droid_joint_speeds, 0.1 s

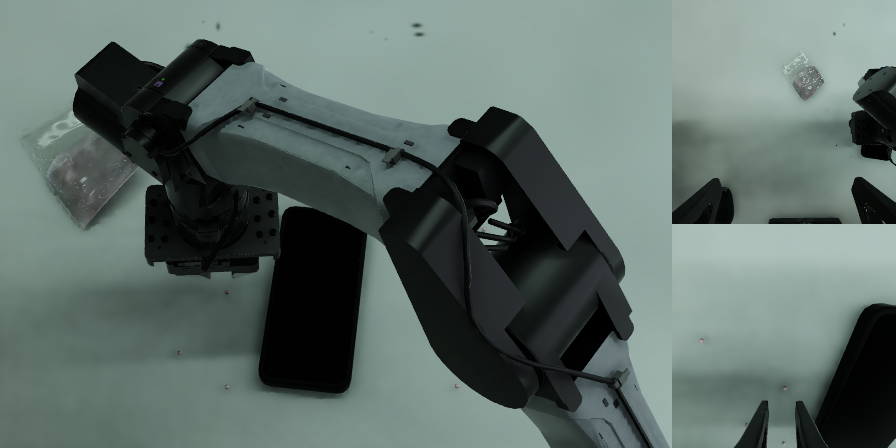R joints 47 128 103 -64 0 47, 296 93 40, 2 2 -100, 1 -100 -2, 21. L joints 13 76 97 -85 5 12, 267 273 306, 45 1 -89, -1 -100 -2, 95. Camera -83 17 823, 47 -3 -88, -6 -100 0

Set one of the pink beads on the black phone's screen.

[0.00, -0.02, -0.03, 0.01, -0.01, 0.00, 0.78, 0.00, 0.00, 0.00, 0.00, 0.00, 0.00, 0.00]
